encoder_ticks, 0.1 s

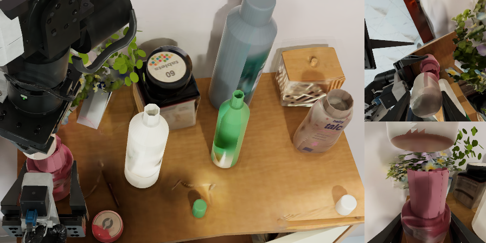R joints 78 158 95 75 59 -10, 265 233 71, 94 32 10, 32 -95 0, 62. L joints -23 93 89 -89 -10 -113, 258 232 198, 1 19 -98, 100 -1 1, 47. Camera -9 13 759, 51 9 -85, 29 -95 8
2930,3847,3124,2899,2714,1939,62,1786,3105,3057,1033,1933,763,47

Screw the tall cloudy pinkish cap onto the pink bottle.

2936,3840,3115,2906,2725,1933,44,1786,3105,3057,1033,1933,763,31
